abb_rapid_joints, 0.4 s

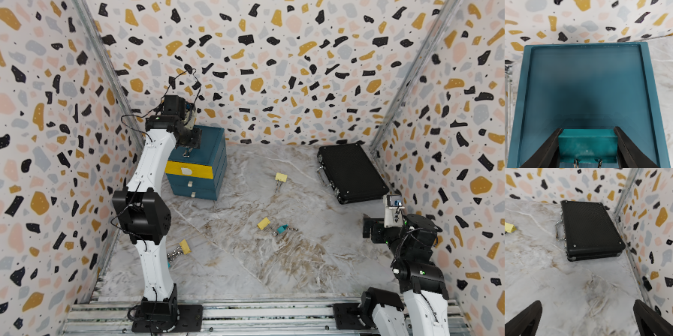R joints -13 27 32 -32 -4 -12, 233 -347 210, 88 -14 -46, -7 -98 16, 89. L joints -4 117 124 -59 3 6, 521 270 257, 62 -10 -78, -17 -99 -1, 49. Camera -147 76 874, 66 -3 -75, -1 -100 3
T_ROB_R: MoveAbsJ [-12.9,27.5,31.9,-32.5,-3.9,-11.7], vmax, fine, tool0;
T_ROB_R: g_MoveTo 89.2;
T_ROB_L: MoveAbsJ [-4.1,116.6,123.6,-58.7,3.1,6.1], vmax, fine, tool0;
T_ROB_L: g_MoveTo 49.3;

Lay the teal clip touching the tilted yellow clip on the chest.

T_ROB_L: MoveAbsJ [-4.4,115.8,123.4,-57.7,2.0,4.7], vmax, fine, tool0;
T_ROB_L: g_MoveTo 7.0;
